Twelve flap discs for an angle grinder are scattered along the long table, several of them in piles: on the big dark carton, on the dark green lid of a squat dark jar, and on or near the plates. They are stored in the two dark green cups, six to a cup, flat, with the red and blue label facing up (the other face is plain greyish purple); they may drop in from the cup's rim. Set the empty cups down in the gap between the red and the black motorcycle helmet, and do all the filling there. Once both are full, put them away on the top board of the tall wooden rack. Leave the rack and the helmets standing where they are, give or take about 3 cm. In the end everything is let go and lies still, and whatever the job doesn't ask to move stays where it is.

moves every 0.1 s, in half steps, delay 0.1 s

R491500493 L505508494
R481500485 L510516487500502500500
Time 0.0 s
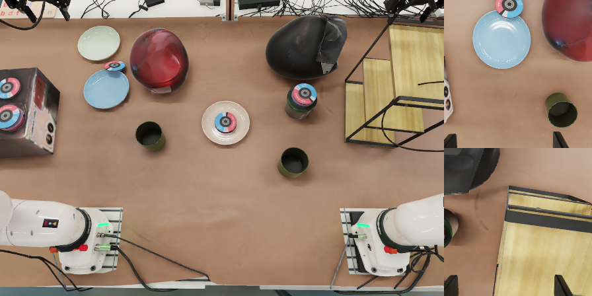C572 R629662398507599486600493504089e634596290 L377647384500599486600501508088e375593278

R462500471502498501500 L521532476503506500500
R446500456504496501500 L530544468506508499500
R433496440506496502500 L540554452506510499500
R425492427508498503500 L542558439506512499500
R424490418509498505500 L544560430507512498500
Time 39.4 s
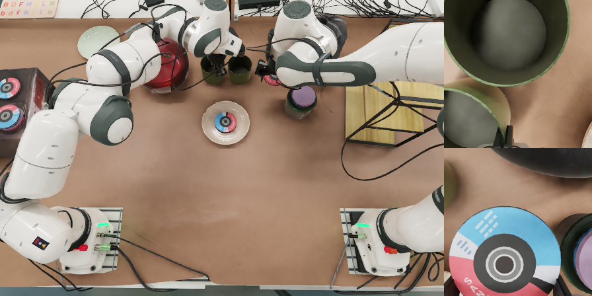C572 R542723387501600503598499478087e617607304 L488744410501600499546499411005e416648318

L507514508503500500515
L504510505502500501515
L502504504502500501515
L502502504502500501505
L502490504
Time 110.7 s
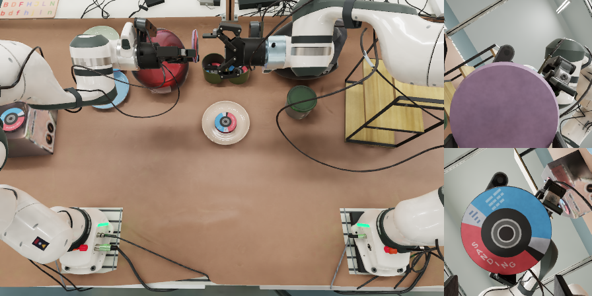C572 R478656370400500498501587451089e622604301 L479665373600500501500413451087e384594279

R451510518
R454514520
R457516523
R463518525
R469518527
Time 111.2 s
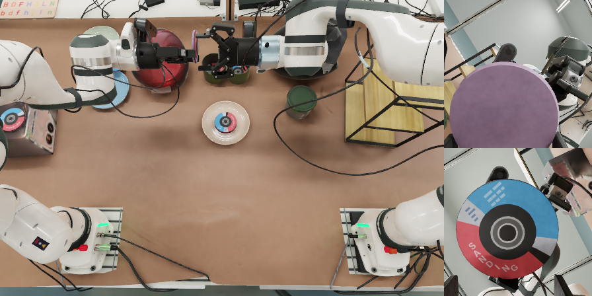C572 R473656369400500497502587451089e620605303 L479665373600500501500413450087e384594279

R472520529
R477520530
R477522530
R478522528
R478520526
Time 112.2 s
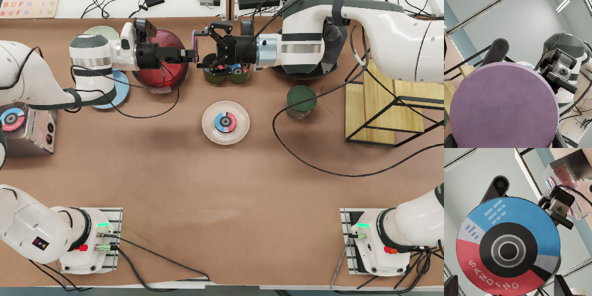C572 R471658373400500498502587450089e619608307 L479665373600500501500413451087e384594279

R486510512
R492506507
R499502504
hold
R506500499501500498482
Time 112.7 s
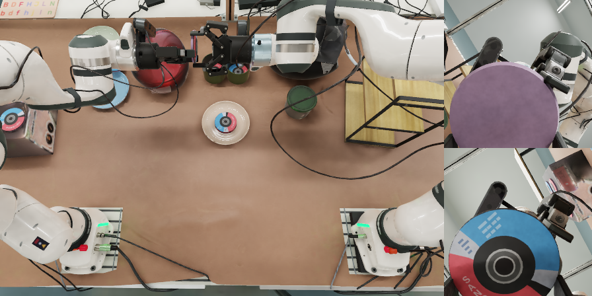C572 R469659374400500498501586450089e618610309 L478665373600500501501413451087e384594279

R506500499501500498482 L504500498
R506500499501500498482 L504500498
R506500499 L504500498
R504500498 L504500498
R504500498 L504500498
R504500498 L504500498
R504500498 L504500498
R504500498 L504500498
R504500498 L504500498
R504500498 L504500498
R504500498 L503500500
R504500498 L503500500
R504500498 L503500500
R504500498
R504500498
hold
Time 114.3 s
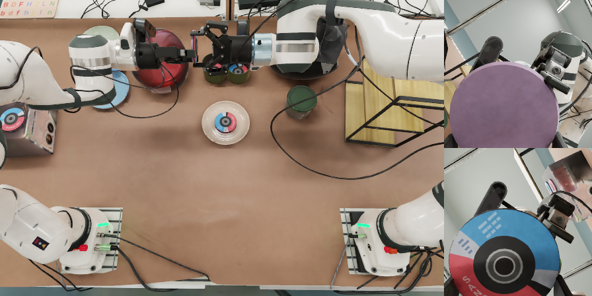C572 R470659374400500497501587450088e618610309 L478665373600500501501413451087e384594279

hold
hold
hold
hold
hold
L500500503503498500514
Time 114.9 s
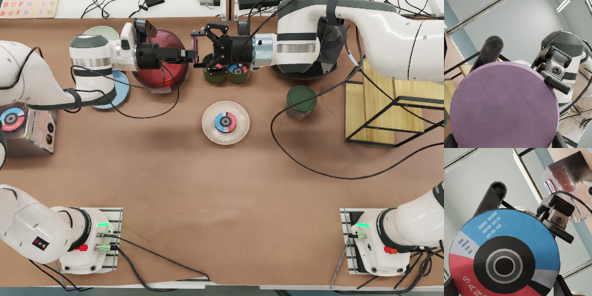C572 R470659374400501497502587450088e618609308 L478665373600500501500413451087e384594279

hold
L500502500
L499504494
L496506492
L494508488
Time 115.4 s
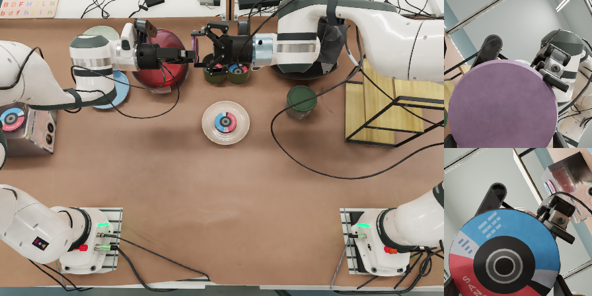C572 R470659374400501498502587450088e618609308 L479665372600500500500414450088e384594279

L484510485
L473510486
R504496498 L450506489
R507494498 L428504492
R518492496 L421504494
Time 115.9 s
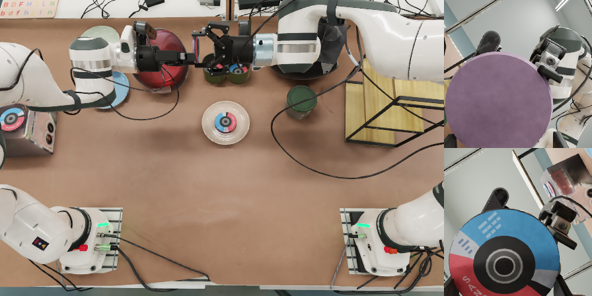C572 R471660375400502498502587450088e619609308 L477666371600500500500414450088e383594278

R526490495 L421506494
R545490492500498500490 L418510492498498503500
R560488488501496498490 L415512489497496508500
R567500491507492485490 L403516485493494515500
R567512491512488471490 L393518481490492520500
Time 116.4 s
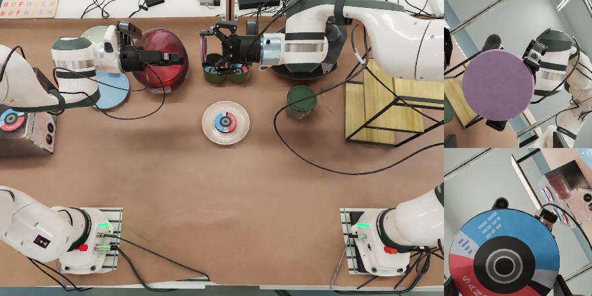C572 R479662377400505500504587450088e621607306 L464667371600503501502414449088e379592275

R556530496515486461490 L389520477487488523500
R546542500516486457490 L389524477486486527500
R534558506517486455490 L391528474486484527500
R524570511517486455490 L392528472486484527500
R518574516517486455490 L392530472485484526500
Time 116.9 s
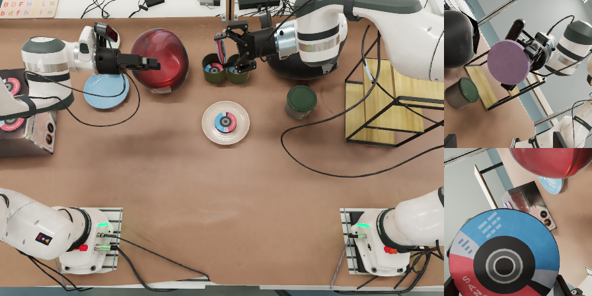C572 R491674380407536493536585461088e622604302 L444671367598519505519413454088e372590265

R512574520517486455490 L392530472485486526500
R509572525519486456490 L393530475486486527500
R504574528517486458490 L394532476486484527500
R502578530516486459490 L394530476486484527500
R500584533516486459490 L394530474486484527500
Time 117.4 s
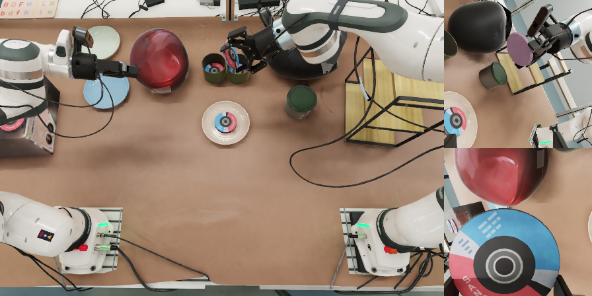C572 R499688384424565493564572473088e618605302 L427676363593536508536416460088e368589255

R497588536515486458490 L394528474486484527500
R496594538515486458490 L394528474486482527500
R495596536515484458490 L396528475488482526500
R496598535513484457490 L396528475488482526500
R497598533513482457490 L396530475488484526500
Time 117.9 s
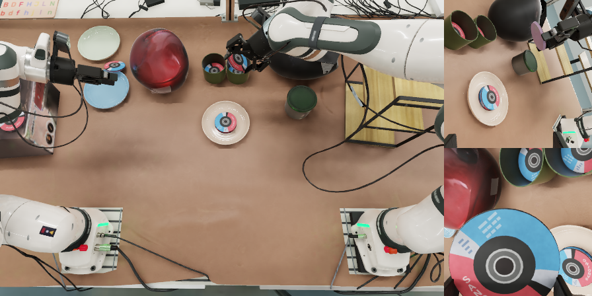C572 R504703390447585498584552485088e612609305 L409681359585552511552421468088e366590247

R501598531512482456490 L396530475488484526500
R504600531511482453490 L396528475489482527500
R505600532511484453490 L396528475489482527500
R505602532512484451490 L396528475489482527500
R505604532512484451490 L397528473489482527500
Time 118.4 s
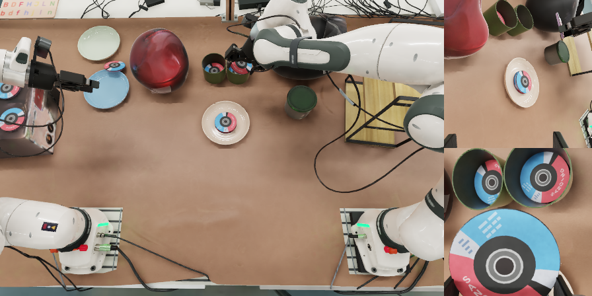C572 R510718396473596504596527495088e603616308 L392686355575566512566429475088e367590241

R504604534512482449490 L397528473489482527500
R505604536512482449490 L397528473489482527500
R499594537509486459490 L398528474489482527500
R492584537508490471490 L398528474489482527500
R489562527503492482490 L398528474489482527500
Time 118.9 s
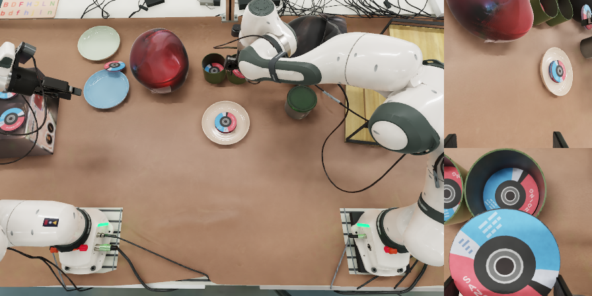C572 R513731401495599509600505501088e595625311 L376690351563576512577439482088e368590238

R492544517501494488490 L398526474489484527500
R492528507500494490490 L398526474491484528500
R493520499500494490490 L397524476491484528500
R491518495500494490490 L397524476491482528500
R492520494499494492490 L399522477491482528500
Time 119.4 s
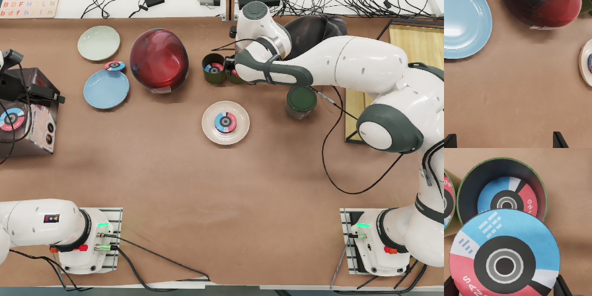C572 R513734403498599510600502502088e592630313 L356695346548587511588453491088e369591237

R491520495499494492490 L399524477491482528500
R492518501499496494490 L398524479490484530500
R495512504 L396526478490484530500
R498504506 L396528478488484529500
R500498503 L396532478488484529500
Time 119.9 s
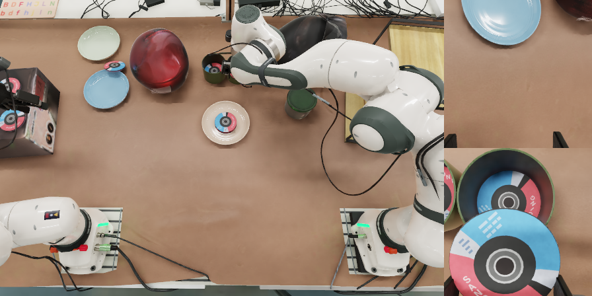C572 R511737403501600510600499504088e590632313 L341698342533594510594467497088e370590237

R503494500 L395534479488484529500
R502494497 L393538481488484529500
R504496495 L393540481487484530500
R504496495 L392542479485484529500
R504496495 L396542480486484527500
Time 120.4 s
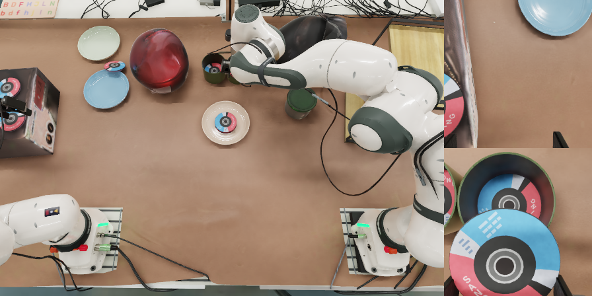C572 R511736404501600510600499504088e590633314 L324702338517598506598483504088e371590239

R504496495 L420534486490488520500
R504496495 L430536489491488518500
R504496495 L439536491491488518500
R504496495 L442536490491488518500
R504496495 L449536491491490515500
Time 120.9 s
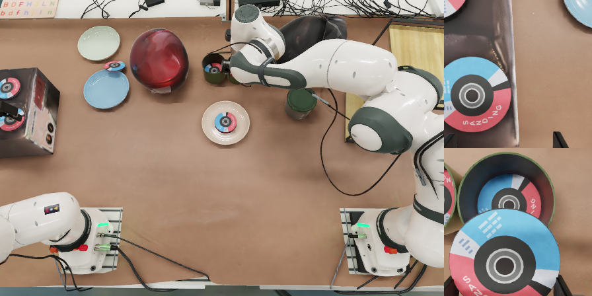C572 R511737404501600510600499504088e590633314 L313706336506600503599494509088e371590244

R504496495 L458532493493490512500
R504498495 L465532493494492508500
R504498495 L468530493495492506500
R502500497 L471532492496494505500
L471532492496494505500
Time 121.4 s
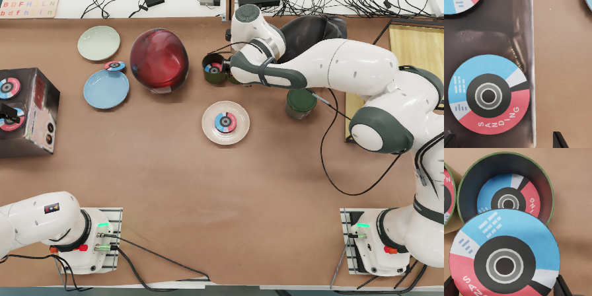C572 R512736403501600510600499504088e590632313 L309710335502600502599497511088e370589247

L471532492496494505500
L472532491496494505500
L473528492496496505500
L476522492496496505500
L479518491498496503500
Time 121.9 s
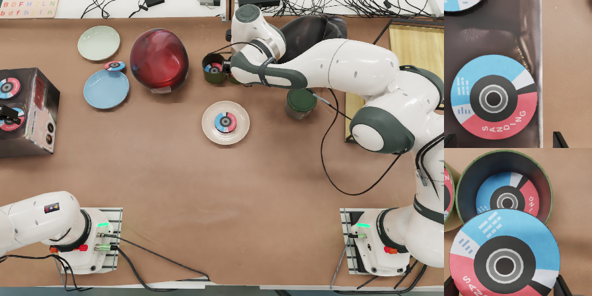C572 R512736403501600510600499504088e591632313 L308712335502600501599498511088e369589249

L479516491498496503500
L479516491498496503500
L479516491498496503500
L482514494
L488510496
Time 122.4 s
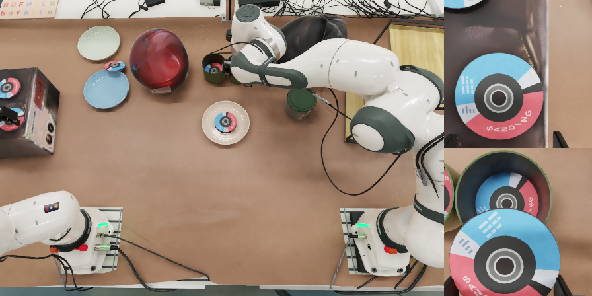C572 R512736403501600510600499504088e591632313 L306713334501600500599499512088e369589250

L496506499
hold
hold
L500496503
L500496503
L500496503
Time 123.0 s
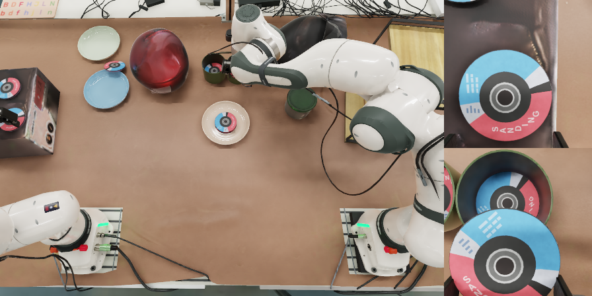C572 R512736403501600509600499504088e591632314 L305715334500600500599500513088e368589251

L500496503
L499496502
L500496500
L500496500
L500496500
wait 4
R496504528 L501512498
R493508555 L501526498
R491514574 L501536498
R489524580 L501544498
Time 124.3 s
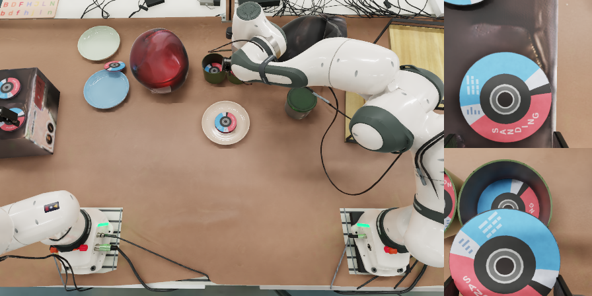C572 R512735408500599511600499505088e590635315 L305715334500600500599500513088e368589252

R487534566 L501542498
R484538551 L502538501
R484536531 L501528508
R485532516 L501522511
R488526506 L502518514
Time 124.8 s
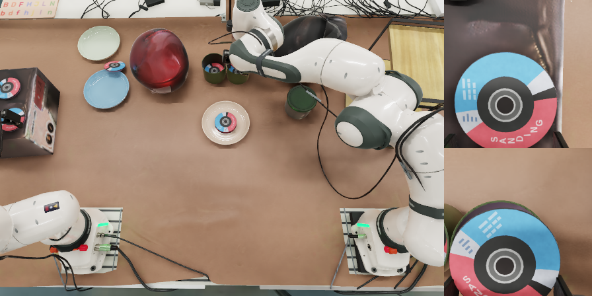C572 R512740417500599511600499504088e589646320 L305719334499600499599501513088e367589255

R490522500 L502516517
R492518497 L502516517
R492516497 L502516517
R492514497 L502514517
R492514497 L502514517
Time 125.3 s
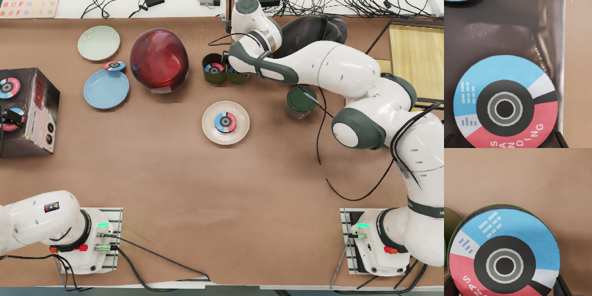C572 R511742418500599511600499504088e588649320 L305719335499600499599501512088e367589256

R492512497 L503512515
R492512497 L503512515
R492510497 L503512515
R492510497 L505512514
R492508497497500500514 L504510511
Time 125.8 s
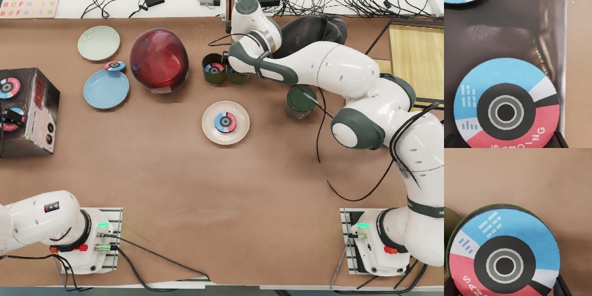C572 R511743417500599510600499504088e588650321 L305720336499600499599501513088e366589257

R494506498 L504506508
R496504499
hold
hold
L500498497
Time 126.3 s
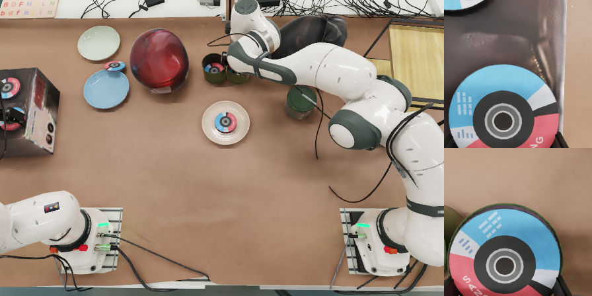C572 R510744417500600509600500504088e588652321 L305721337500600499599500513088e366590259

L500498497
L500498497
L500498497
L500498497500502500482
L500498497500502500482
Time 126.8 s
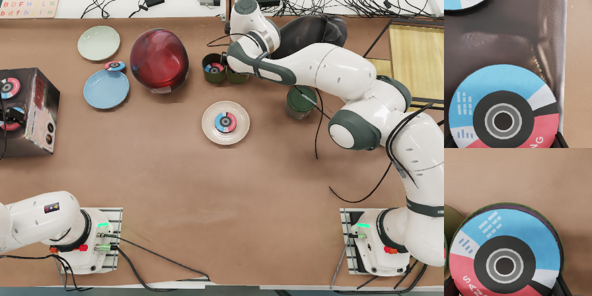C572 R510744417500600509600500504088e587652321 L305721337500600500599500513088e366590259

L501498498500500500483
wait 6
R501482488
R500466480
R497450455 L504480498
R496436434497500500500 L504460498
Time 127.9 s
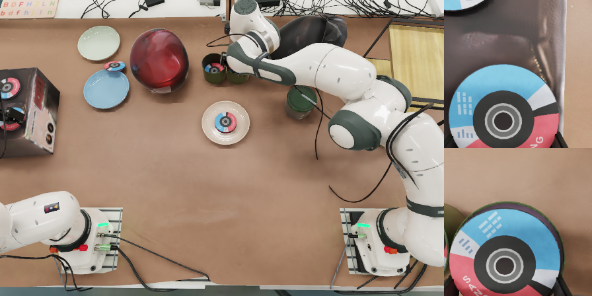C572 R510742416500600509600499505088e587650320 L305721337500600500599500513087e366590257

R495446418 L522436502
R494464409497502500500 L538414504
R498482420 L542416505502502501490
R497498416497504500500 L559430508
R495506412497504500500 L572450508
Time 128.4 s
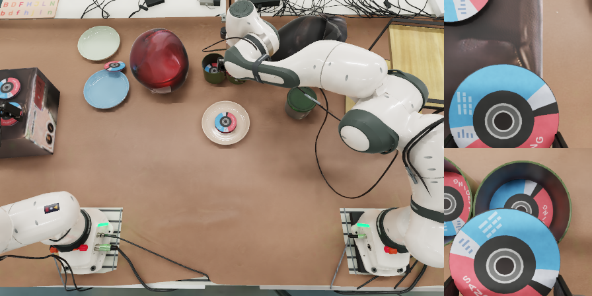C572 R507737403501600507600499506088e588638315 L310711339502600501599498511087e369589252

R489510406496504502500 L588470510
R486508401 L597486509
R484506397498502503500 L599494509
R487502396 L601498507
R487502396498502503500 L601498507
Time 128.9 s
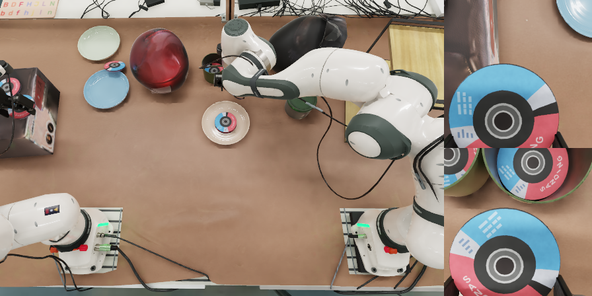C572 R504742387501600504600498506088e587631310 L326707343501600500599499510087e372589246

R488500397 L599498509500498503490
R487502399496502502500 L599498509
R487502399 L598498510
R484502399 L598498510
R483504401498502503500 L599500513
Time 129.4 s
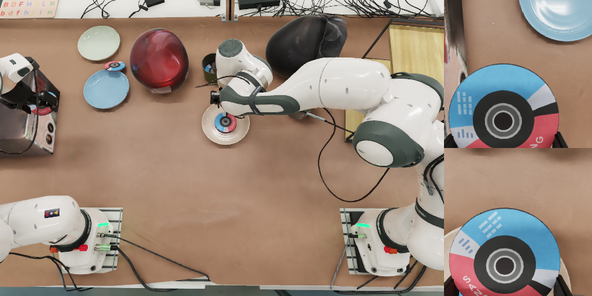C572 R500745370502600501600498507088e586626304 L344708347501600500600499509087e374589244

R485510402 L597500515
R485516405498502503500 L595500515503496502490
R488522425 L593502517
R493528441 L592502518
R494516465 L591504523
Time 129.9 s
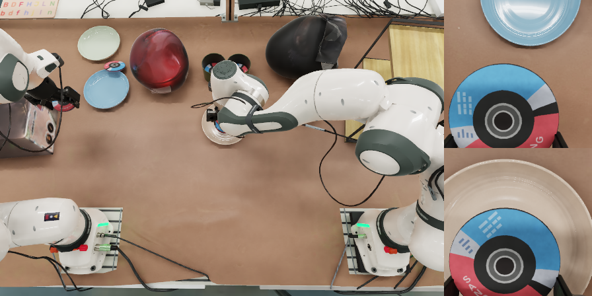C572 R498752354503600499600497507088e585624301 L363708351501600500600499508087e376589244

R496504482 L592504525503498502490
R495494491 L591506530
R492490494 L591508535
R492490494 L592510541
R492490494 L596512546
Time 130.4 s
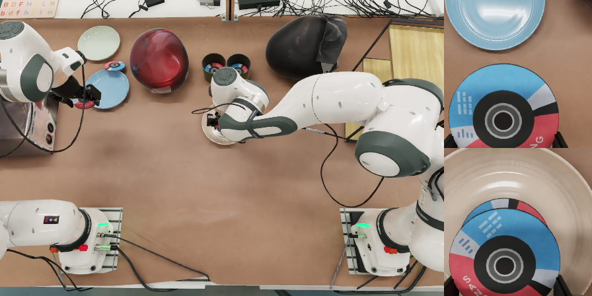C572 R498753353502600499600498507088e585624300 L379708354500600501600500507087e377589246

R495490494 L594514548
R501492493 L595516551
R504492495 L596516552500496500490
R506494499 L595516551
R506496502 L598516550
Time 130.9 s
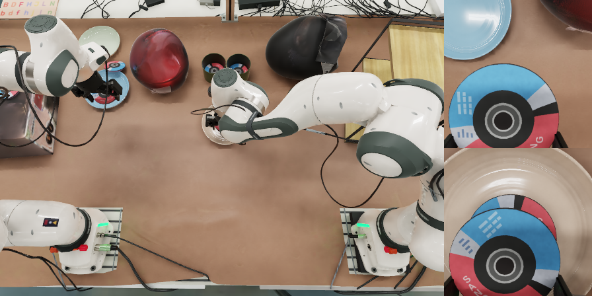C572 R497752352501600499600500506088e585623300 L397709360500600502600500507087e379589254

R505498504 L598516550
R502502504 L598516550498498499490
R500502503 L598516553
L598516553
L595518554
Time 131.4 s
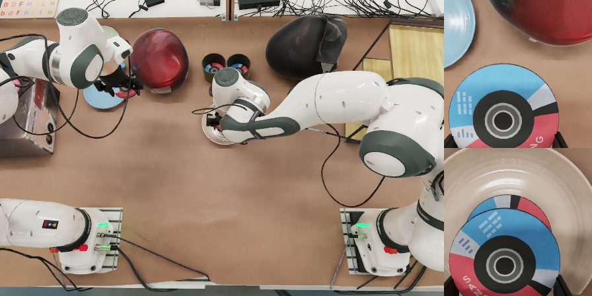C572 R498751352501600500600499506088e586623300 L414710366501600502600498506087e381590263

L595518554
L592518554500498503490
L588516556
L588516556501500506490
L588516556501500506490
